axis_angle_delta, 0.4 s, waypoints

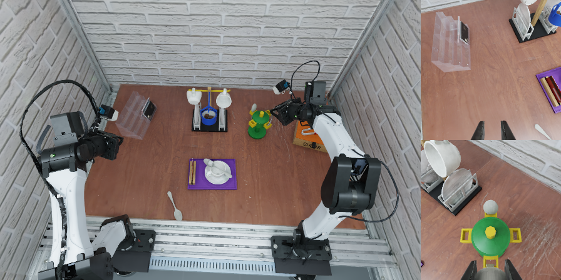R 456 -224 213, 58 49 -65, 64 -77 -1, 27. L 249 313 292, 69 -20 -70, -28 -96 -1, 16. Camera -150 -5 932, 54 3 -84, 4 -100 -1

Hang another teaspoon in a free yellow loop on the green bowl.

right position: 0.3 0.0 -2.2; rotation: -0.35 -0.90 -0.27 0.2; gripper: 1.7
left position: 0.0 0.0 0.0; rotation: 0.46 0.56 -0.69 0.1; gripper: 1.7
